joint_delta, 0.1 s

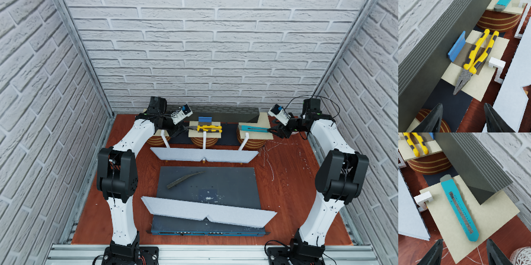R joints -10 115 99 -43 -39 -59, 502 -285 179, 51 55 -66, 81 -56 17, 53. L joints -10 116 98 -31 30 46, 504 131 178, 47 -60 -65, -86 -46 -20, 52. Camera -118 64 890, 63 -1 -78, 0 -100 1

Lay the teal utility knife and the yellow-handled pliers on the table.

R506600666309466380499 L483607682330547599499
